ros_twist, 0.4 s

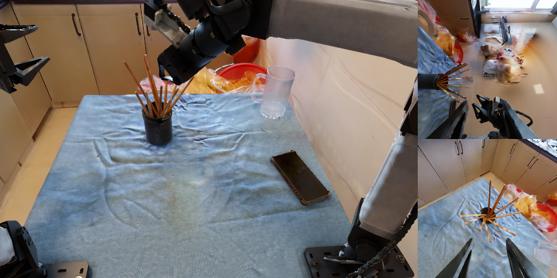R 316 46 269, 59 45 -67, 73 -66 19, 53. L 310 293 320, 79 -62 0, 2 2 100, 56. Camera -195 26 544, 73 -9 -68, -8 -100 4

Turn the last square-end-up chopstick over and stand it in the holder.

right_twist: {linear: {x: -0.019, y: -0.018, z: 0.020}, angular: {x: 0.03, y: -0.02, z: 0.00}}
right_gripper: {position: 0.053}
left_twist: {linear: {x: 0.000, y: 0.000, z: 0.000}, angular: {x: 0.00, y: 0.00, z: 0.00}}
left_gripper: {position: 0.056}
